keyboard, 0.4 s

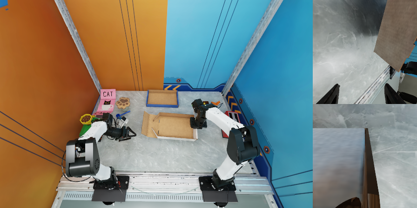R 263 792 443, -2 99 11, 100 3 -8, 8. L -163 775 372, 77 64 9, 64 -76 -6, 63. Camera 882, 0 77 64, 100 0 0

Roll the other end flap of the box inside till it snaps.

R> d16 f19 s16 k5 l2 x8 L> d14 f19 w4 k1 q1
